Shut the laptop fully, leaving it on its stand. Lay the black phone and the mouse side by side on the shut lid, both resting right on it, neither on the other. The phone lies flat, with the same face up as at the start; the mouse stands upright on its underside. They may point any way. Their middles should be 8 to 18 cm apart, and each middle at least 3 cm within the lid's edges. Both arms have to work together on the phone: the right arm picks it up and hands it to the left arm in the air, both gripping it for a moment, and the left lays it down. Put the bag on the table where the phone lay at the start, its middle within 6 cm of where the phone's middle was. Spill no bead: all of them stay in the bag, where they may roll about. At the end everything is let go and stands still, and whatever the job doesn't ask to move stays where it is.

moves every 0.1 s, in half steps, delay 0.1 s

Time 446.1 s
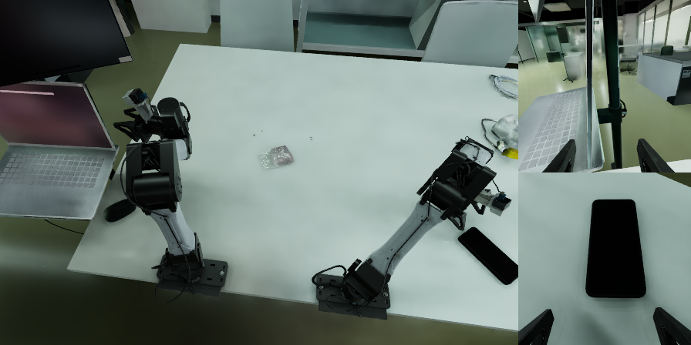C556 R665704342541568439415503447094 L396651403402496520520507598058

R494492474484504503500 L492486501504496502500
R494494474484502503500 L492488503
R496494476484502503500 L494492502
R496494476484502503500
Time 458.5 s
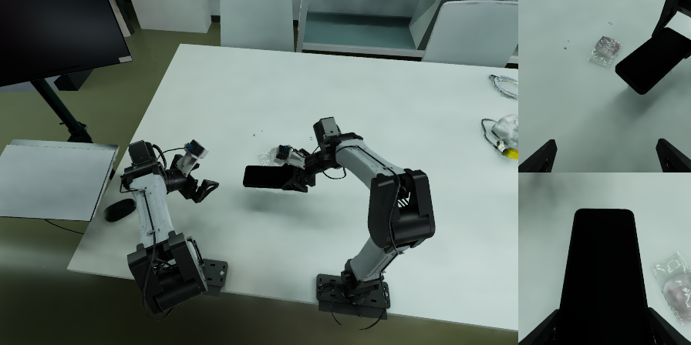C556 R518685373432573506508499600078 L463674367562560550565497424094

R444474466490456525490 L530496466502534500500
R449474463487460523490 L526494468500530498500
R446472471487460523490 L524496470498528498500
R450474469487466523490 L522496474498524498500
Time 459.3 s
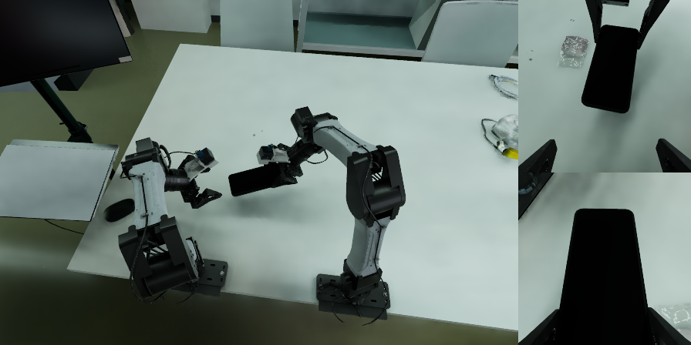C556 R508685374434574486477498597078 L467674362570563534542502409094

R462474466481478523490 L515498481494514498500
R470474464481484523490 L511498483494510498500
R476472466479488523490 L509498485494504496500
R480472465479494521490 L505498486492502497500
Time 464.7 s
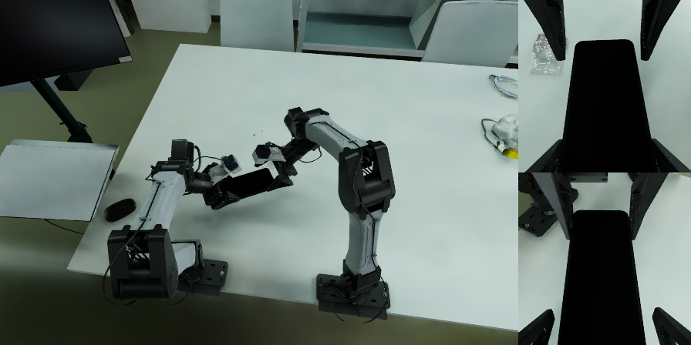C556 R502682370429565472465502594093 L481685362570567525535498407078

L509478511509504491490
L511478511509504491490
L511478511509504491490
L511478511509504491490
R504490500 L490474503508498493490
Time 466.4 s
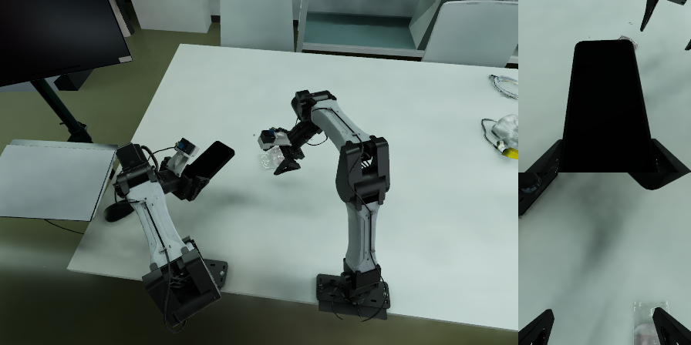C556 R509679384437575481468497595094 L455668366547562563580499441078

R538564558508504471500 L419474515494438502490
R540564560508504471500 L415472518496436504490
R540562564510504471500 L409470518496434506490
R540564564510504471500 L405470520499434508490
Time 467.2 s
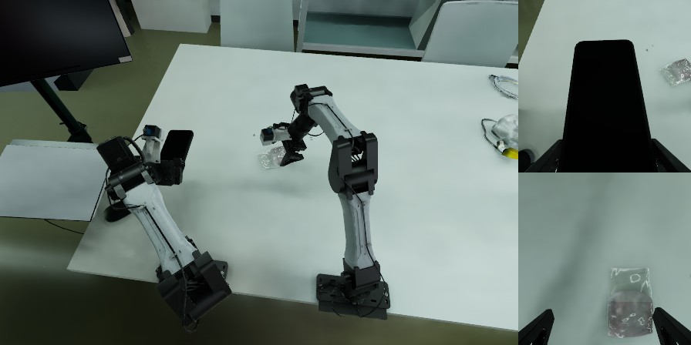C556 R516689399452587491470493595094 L436661370511564576599494490078

R542564561508508471500 L387468519505428512490
R544566559508508469500 L383466520505428514490
R544564559508508469500 L381468518505426514490
R542562559508508471500 L381466516507426516490
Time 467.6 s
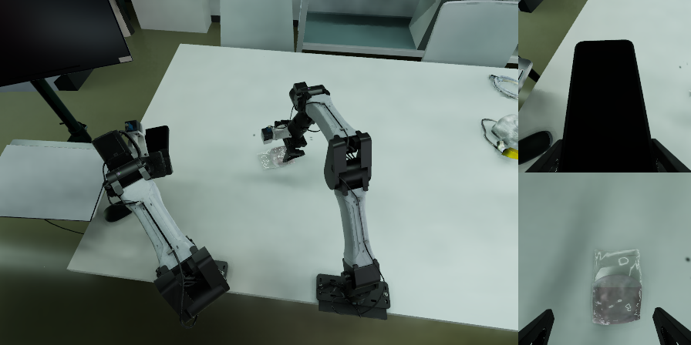C556 R519694408460592497471490595094 L424660372491566574598493519078

R542562553506508474500 L381464516509426515490
R539554540503506478500 L381460514511426517490
R534548528501506482500 L379458514511426519490
R529540516499504484500 L379460512511426519490
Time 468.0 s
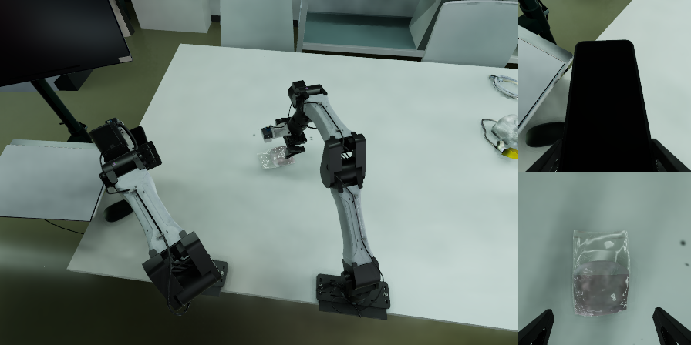C556 R521698414467594502472488595094 L414661373473569568590492543078

R525536508497504486500 L378462510511426519490
R521534509497504488500 L378460508513424521490
R521534509497504490500 L380458506513424521490
R518534507497502490500 L380458504514424523490
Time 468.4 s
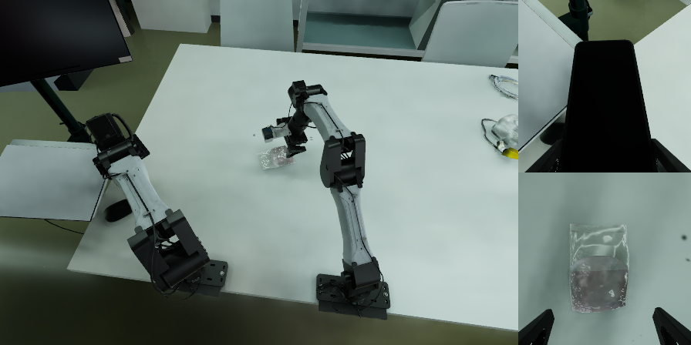C556 R523698415469595503472488595094 L400662376454570555572493569078

R518534507497502490500 L380456502514424523490
R516530507497502492500 L378466500512424523490
R512522507498502494500 L379472496512424523490
R506508506 L381488492510426523490
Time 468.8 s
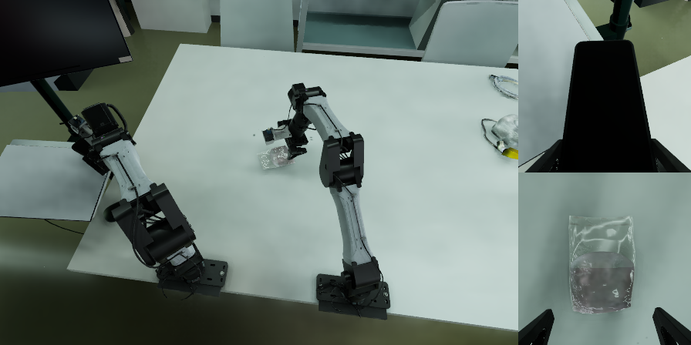C556 R525702415472596501472491596094 L387664380441570540550493586078

R502498504 L387500489510430523490
R498494498 L397510485508440524490
R498494498 L408510480508450526490
R498494498 L424498479508460526490
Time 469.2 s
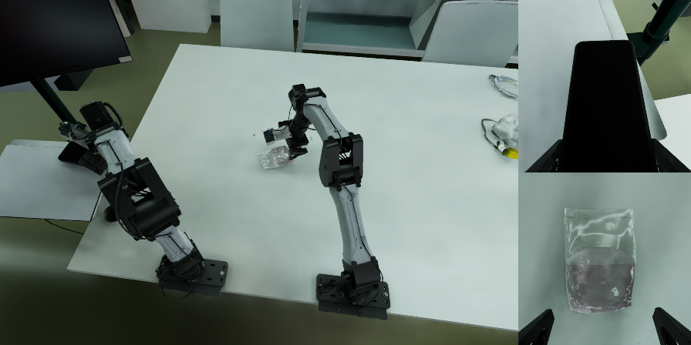C556 R525703416474596502473491596094 L376672382434571526529493595078

R498494498 L435494480506466528490
R498494498 L444500478504470524490
R498496498 L452508475499474522490
R498496498 L456512471497476520490
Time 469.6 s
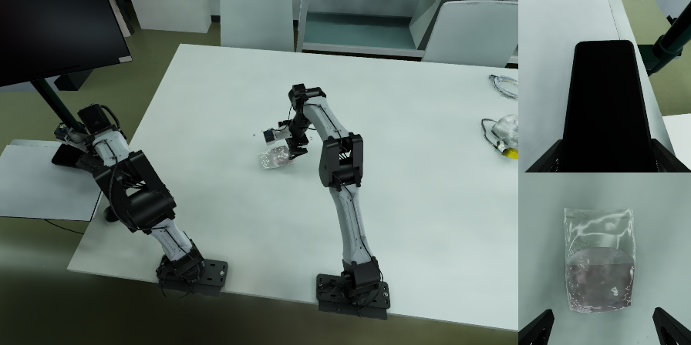C556 R525703416474596502473491596094 L371674383430567524522489597078

L462510470495476518490
L466514470493478516490
L470514468493480514490
L472518468491480513490
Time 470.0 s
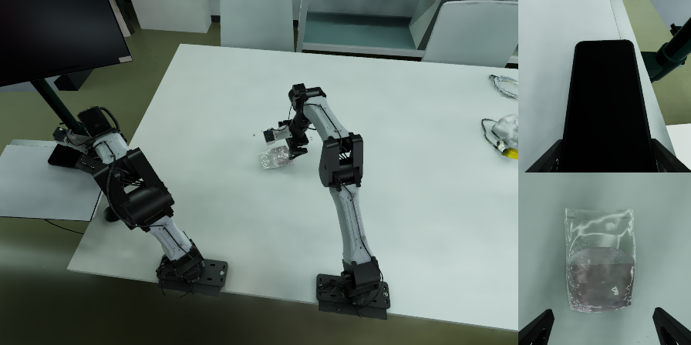C556 R525703416474596502473491596094 L368676384427564523520488597078

L474522466491480511490
L476524466489480509490
L480522465489482509490
L484522463488482507490
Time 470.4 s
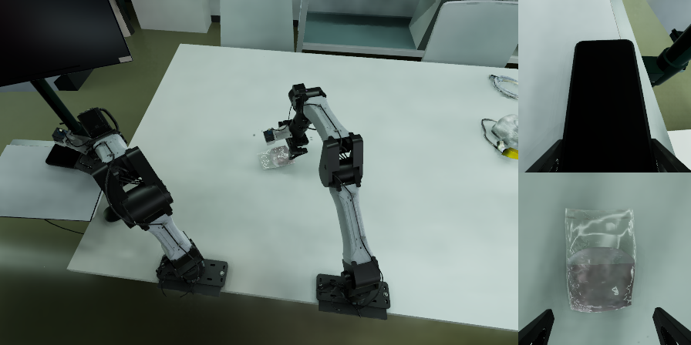C556 R525703416474596502473491596094 L366676384426563523519487597078

L486520463488482507490
L486520463488482505490
L486520463488482505490
L486520463488482507490
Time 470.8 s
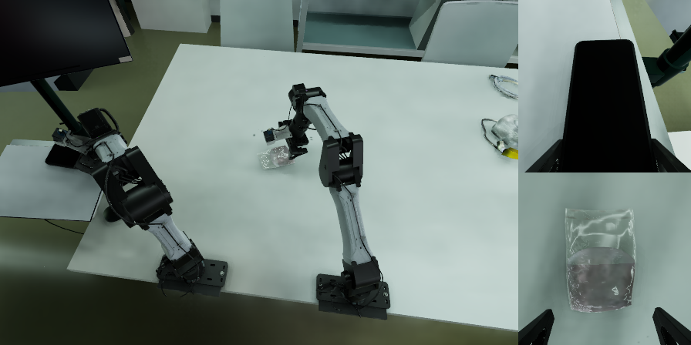C556 R525703416474596502473491596094 L366676384425562523519487597078

L488520463488484505490
L492514468488488503490
L494510476490490503490
L499508484492494501490
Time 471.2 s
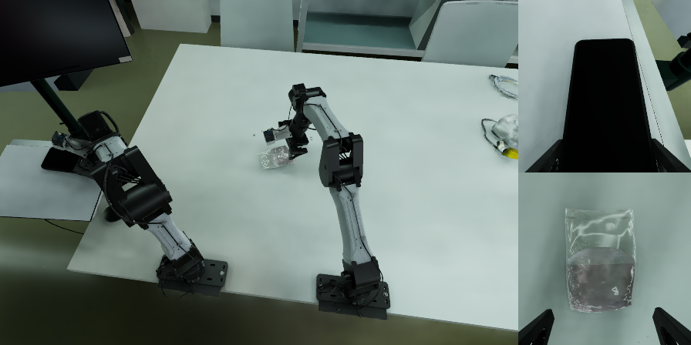C556 R525703416474596502473491596094 L364678381423561517514489598078

L501508490494498500490
L504506496
L504506498
L504504502
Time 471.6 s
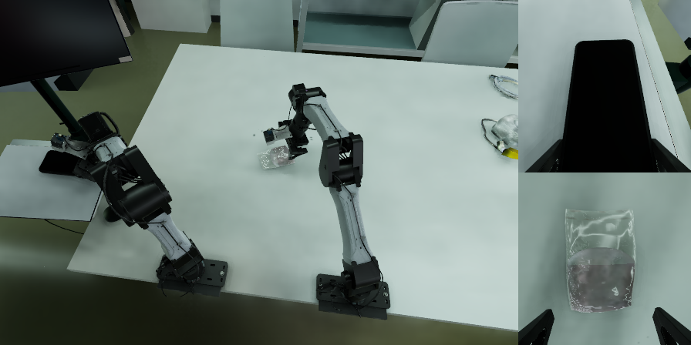C556 R525703416473596502473491596094 L364678380421560514511492599078

L504504502
L504504502
L504504502
L504504502
L504504502
L504504502
L504504502
L504504502
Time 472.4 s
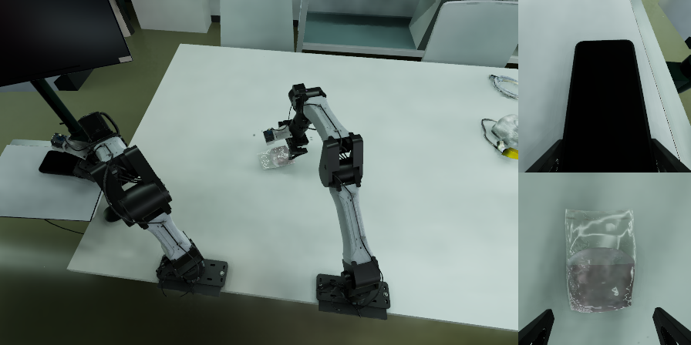C556 R525703416473596502473491596094 L364678379421560514511492599078

R496516494 L504504502500502498517
R489534489498500500500 L504504502500500498517
R487546489 L502502500500500498516
R484544499
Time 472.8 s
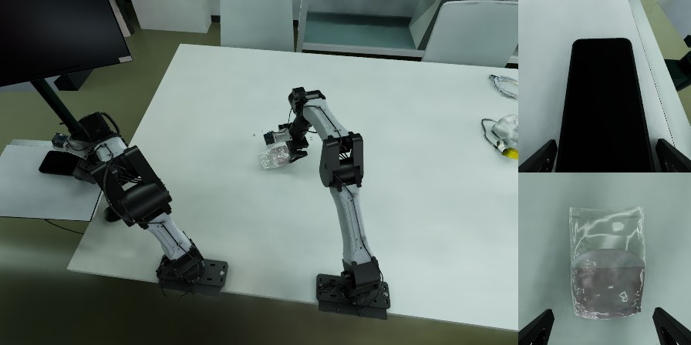C556 R526707414474597499473494596094 L364678380422561515513492599093

R482532507506498502500 L510482497
R483524509506498502500 L518462495
R484522507 L542456491500496500500
R488528503 L561452486502494504500
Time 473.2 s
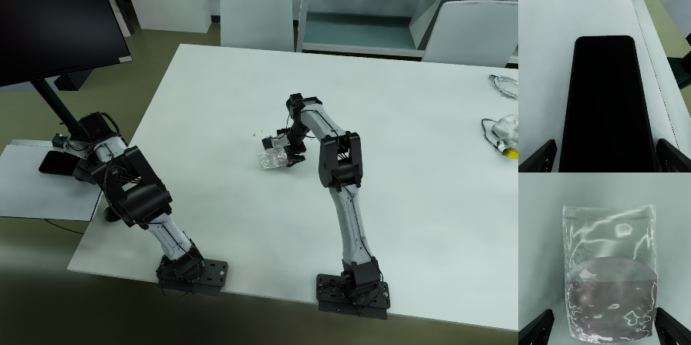C556 R524712414474596500473493596094 L365679379423562514512493599094

R492526499 L577458487505492510500
R496524496 L577466479507488514500
R496520496 L568472473509482517500
R496518496 L564476474509480519500
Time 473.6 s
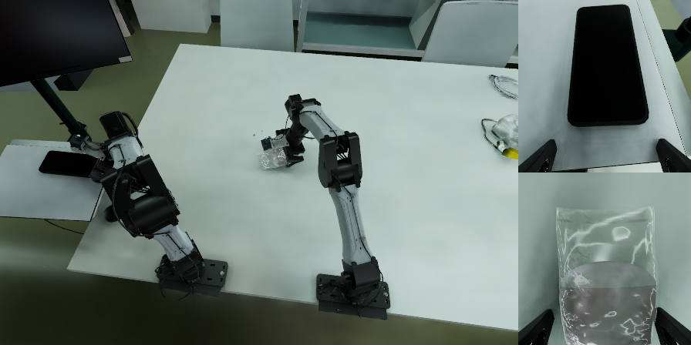C556 R523713415473596501473492596094 L380679377425565512513496599094

R496516496 L560488470509476521500
R496516494 L556490468512472525500
R498516494498500498460 L532504464514464531500
R498516496498500498460 L511514461518458537500
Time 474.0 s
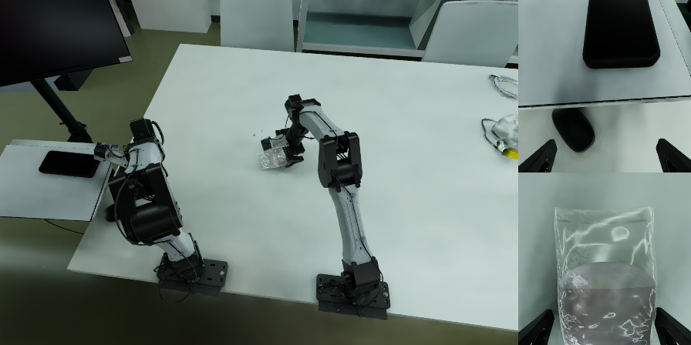C556 R523713415473596501473492596087 L393685373423563506507499600094

R498512500500498498460 L492526462519456541500
R498512500500498500460 L484534467519458545500
R498512500500498500460 L484534477521462549490
R496512500 L487532483525466550490
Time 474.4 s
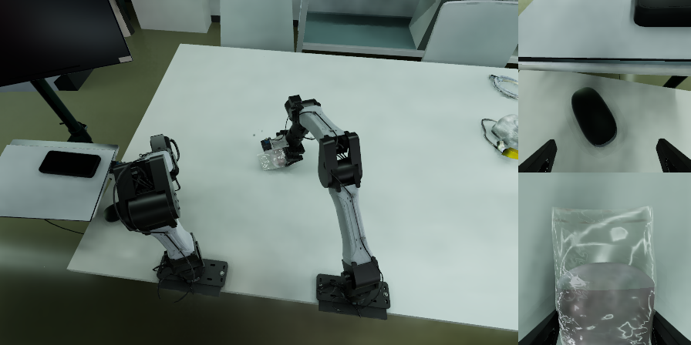C556 R523713414473596500473492596079 L396696364416554490490502599092

R498512500 L488514495525474548494
R498512500 L488502501525480542500
R498500496 L487478513524486534500
R500486494 L487470517522492529500
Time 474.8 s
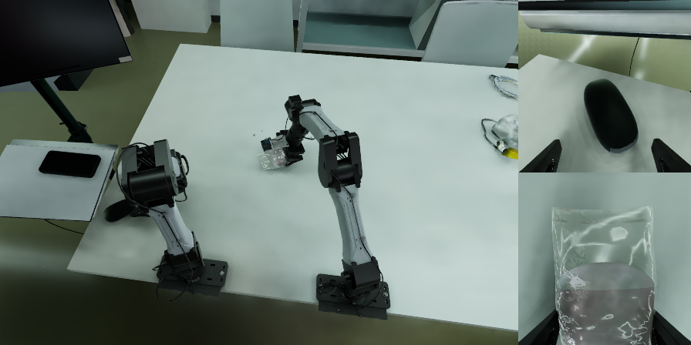C556 R523713414473596500473492596079 L396705360412543482479498598085

R503472490 L487466519518496523500
R505458488 L489468519513498519500
R515442479 L491470517509498517500
R524426472 L491472515507498516500
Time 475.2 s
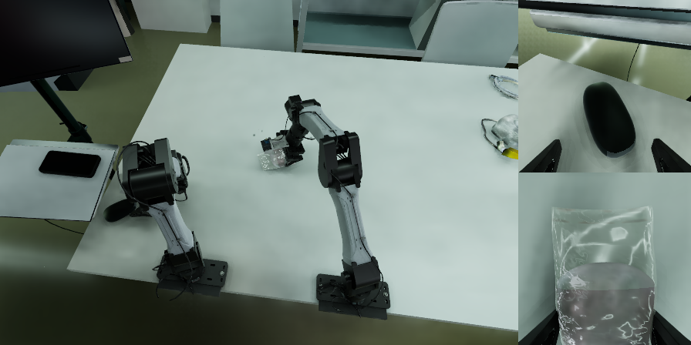C556 R523713414473596500473492596079 L395705360410540481476492597085

R538412465 L493474514507500514500
R546404469 L493480514507500510500
R548408473506500500490 L495486512504500506500
R549420479 L497490508
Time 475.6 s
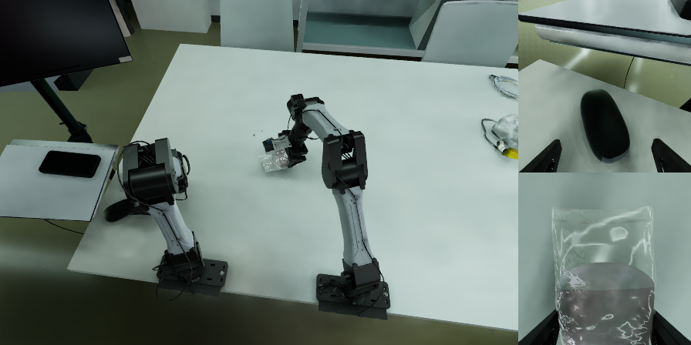C556 R526707409474596498472494596079 L395702361408534482476488596085

R543434481 L498496504
R537444482
R533446484
R531446486
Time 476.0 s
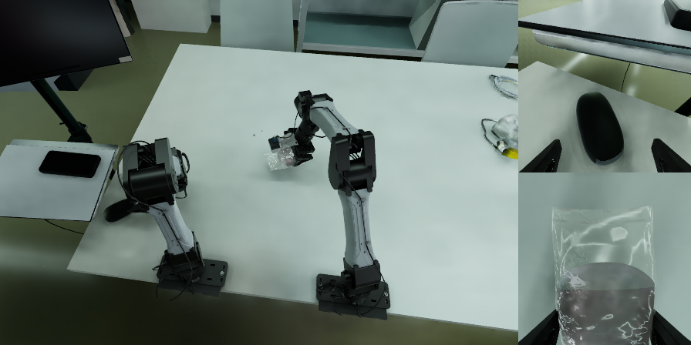C556 R529703406474597499473494596079 L394701362407533482476486596085

R531444488
R529446488
R529446488
R529448488
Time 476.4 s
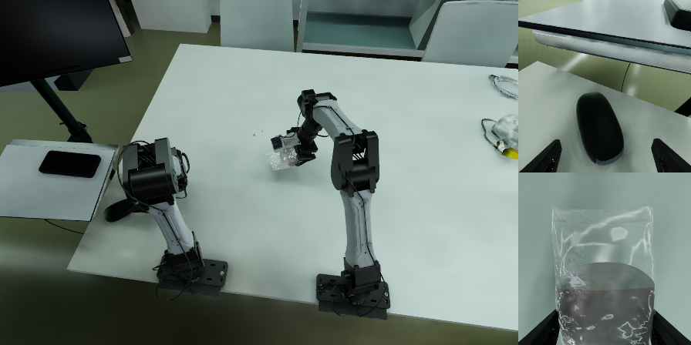C556 R532700405474597499473494596079 L394701362407533482476486596085

R525452488
R522454493
R520456493
R518458495
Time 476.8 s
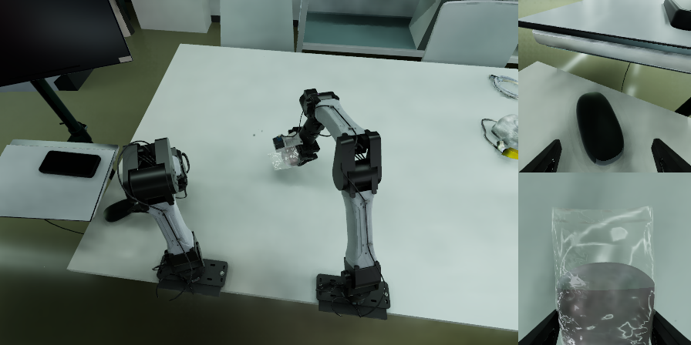C556 R533699405474597499473494596079 L394701362407533482476486596085

R518458495
R518458495
R516462497
R510472499
R504488500
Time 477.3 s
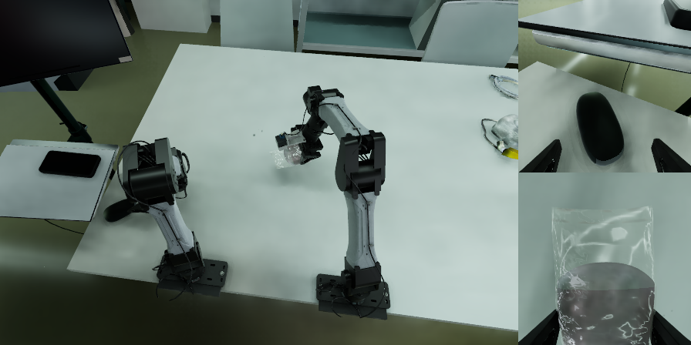C556 R535695404474597500473493596079 L394701362407533482476486596085

hold
R498502504
R498502506
R498502504
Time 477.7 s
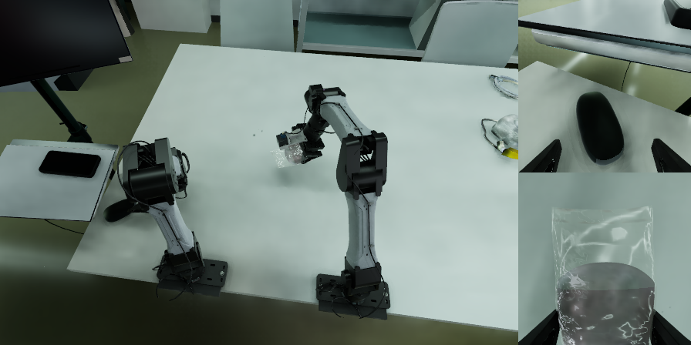C556 R535694403474597500473493596079 L394701362408534482476486596085

R498504502
R500506500
R500506502
R500506500
R500506500
R500506500
R525506484500510500490 L478514493500488500500
R550506469500520500490 L455526487500474500500
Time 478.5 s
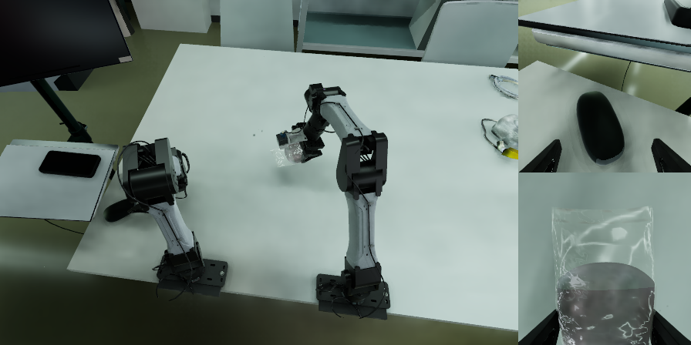C556 R535693404474596501473492596079 L394701362408534482476487596085

R556502464500522500490 L449532487500472500500
R564482470506528502490 L457536489500474500500
R564476474510530501490 L471536490502482502500
R570484461508532499490 L473538490502484502500
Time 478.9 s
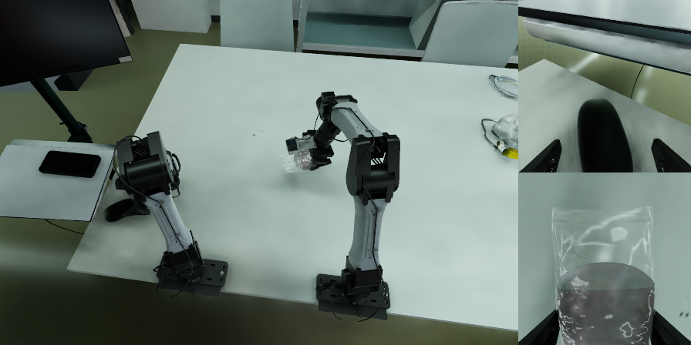C556 R544696397474597500482495598079 L388706360411534470465488593085

R575488459506534500490 L477534491502486502500
R576492461506534500490 L482530497504488504500
R576492461506534500490 L484524503506492504500
R575494459506534500490 L488518503504494504500
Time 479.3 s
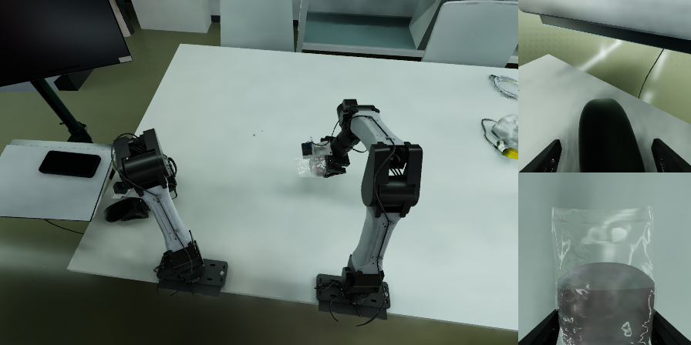C556 R556694389474596505499494600079 L385710358413534465459489591085

R575494459504534498490 L490514501504496504500
R573494457504534498490 L492510503
R573496457504534498490 L494510502
R573498453504532498490 L494510500
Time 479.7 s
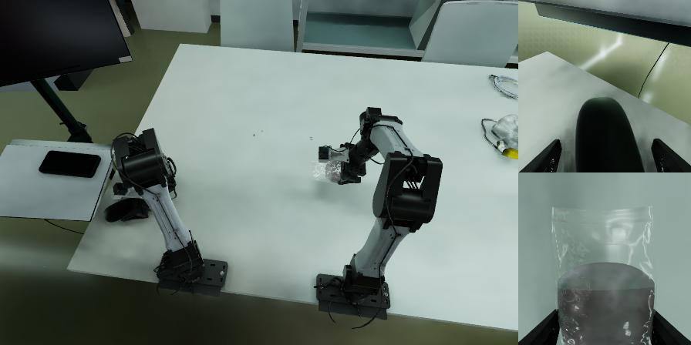C556 R568694381476596511516493598079 L384711358413534465458487590085

R575498453502532498490 L496510500500496502460
R575498453502532498490 L496508500500498502460
R575498451502532498490 L496502500502498502460
R575500449502532498490 L498500500502498500460
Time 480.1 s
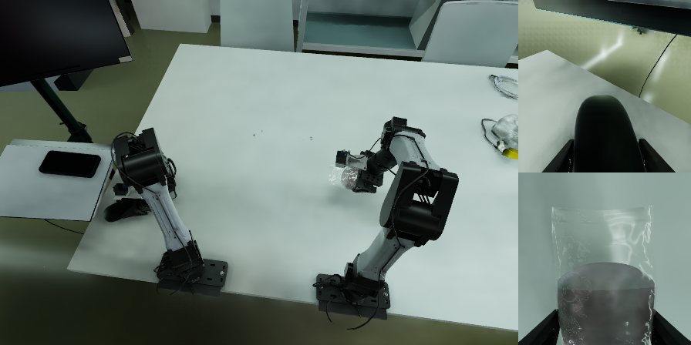C556 R581693374478596515533493594079 L384712358413534464458487590059

R573498449502532498490 L498500500500498500460
R573500451502530498490 L500500500500500500460
R573500449500530498490
R571502449500528498490
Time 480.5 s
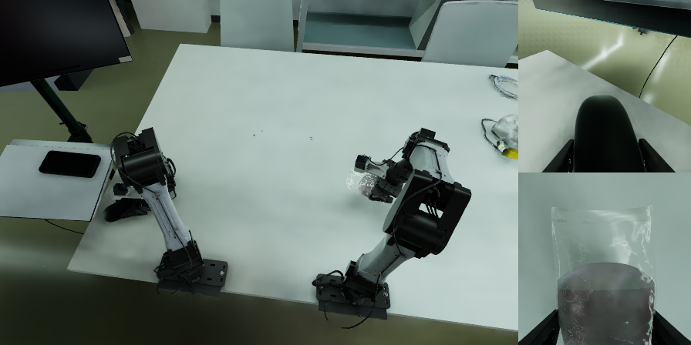C556 R594693366481596519550492586079 L384712358413534463457487590059

R569502447500528498490 L510488499
R569502445500526498490 L520476499502502500490
R569500445500526498490 L528464500502504498490
R569500445500526498490 L546448499502510494490
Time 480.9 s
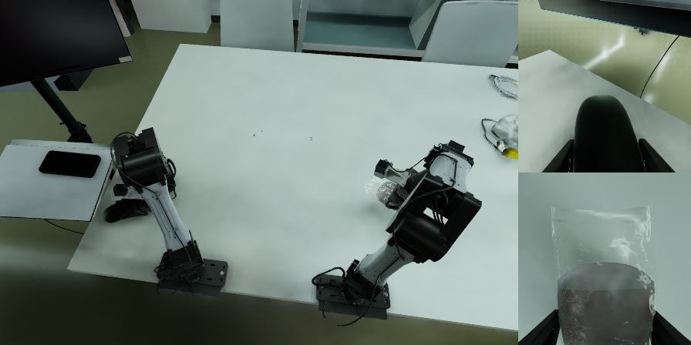C556 R606693358485596522564492576079 L385712358414534463457487589059

R567500446500526498490 L562434498503516492490
R567500448500526500490 L571432489501520490490
R569500447500526500490 L567428480499518490490
R571500451500526500490 L556426472495516490490
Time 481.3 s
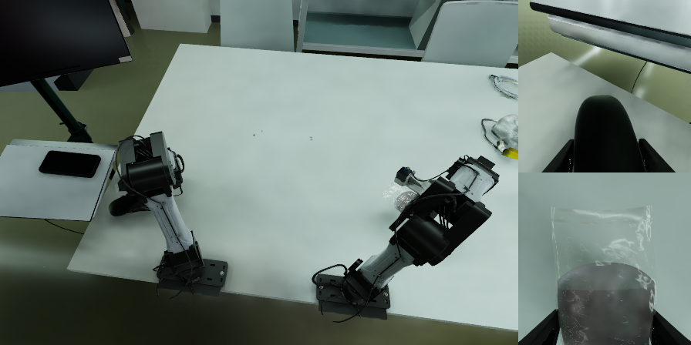C556 R618693349490596525576491564079 L393703359412538472464483592059

R571504453498526500490 L550422469495514492490
R569506453498526502490 L536416466494512494490
R571506451498526502490 L525412460492510497490
R571506451498526502490 L515412459490508499490
